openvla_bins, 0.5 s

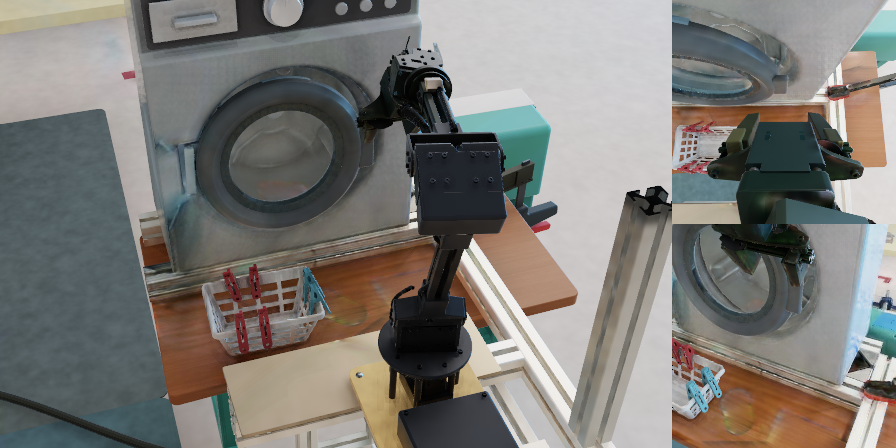R 66 -119 1151, -16 33 93, 96 -18 23, 48. Camera 915, 0 -77 -63

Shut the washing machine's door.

132 129 125 128 128 128 253
